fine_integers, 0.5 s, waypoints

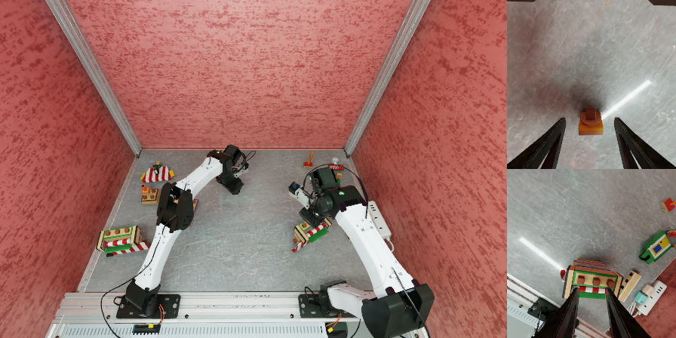R 249 -239 192, 33 10 -94, 68 -71 16, 37. L 467 47 33, 14 -13 -98, -68 -73 0, 67. Camera -122 -36 893, 63 -1 -77, -1 -100 1
24853,-23894,19223,28282,11760,5352,3677,46737,4700,3259,28431,-11182,2813,6731

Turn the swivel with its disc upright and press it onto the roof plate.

24806,-23920,19128,28240,11877,5290,3670,46300,5069,2742,28678,-11031,2439,6611
